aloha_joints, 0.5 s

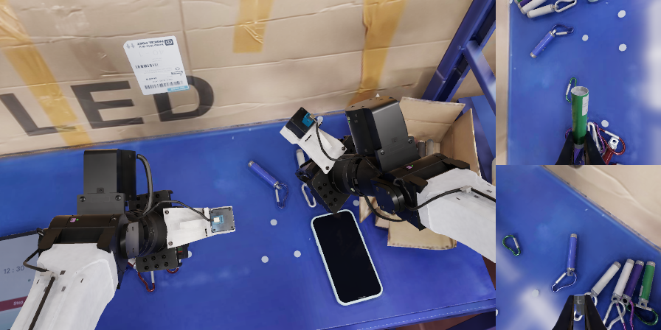R joints 12 92 51 -11 -18 -22, 380 -92 83, 51 43 -74, 64 -77 0, 12. L joints -10 86 54 -33 24 82, 322 105 89, 31 -46 -83, -93 4 -36, 11. Camera 56 65 748, 47 -9 -88, -20 -98 0
[-0.172, 1.508, 0.941, -0.574, 0.419, 1.436, 0.12, 0.215, 1.598, 0.898, -0.198, -0.313, -0.377, 0.13]

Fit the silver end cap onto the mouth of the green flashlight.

[-0.326, 1.702, 1.218, -0.917, 0.208, 1.717, 0.00, 0.215, 1.589, 0.904, -0.228, -0.332, -0.400, 0.10]
